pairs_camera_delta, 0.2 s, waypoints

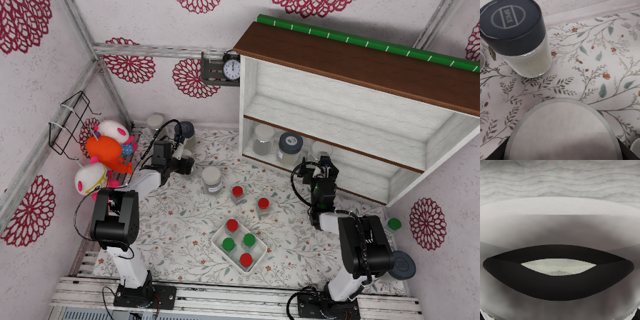R 295 7 983, 13 -78 62, 99 11 -6, 93. L -236 -3 1074, 24 -20 95, 94 28 -17, 80. Camera 982, 1 -57 -82

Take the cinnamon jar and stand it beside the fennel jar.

R: position x=-5 y=+16 z=-11 rotation rx=-0.3 ry=+0.3 rz=+0.1 grip=+1 | L: position x=+0 y=+1 z=-3 rotation rx=-0.3 ry=-0.2 rz=-0.2 grip=-14
